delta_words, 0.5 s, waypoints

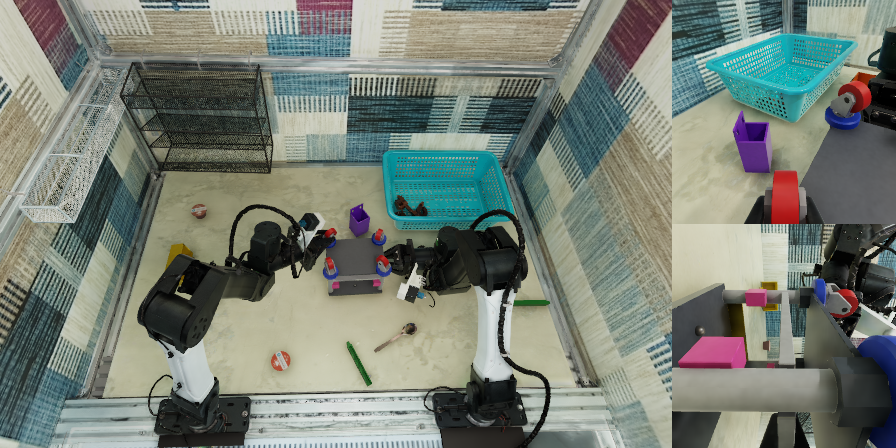R 118 900 514, -100 0 -6, 0 -100 1, 6. L -8 844 549, 81 22 54, 55 3 -84, 19. Camera 982, 1 82 57, 100 -1 0

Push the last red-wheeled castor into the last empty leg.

R near 1 tipaway 0 close 6 L up 28 away 4 tipnear 6 tipleft 3 close 19
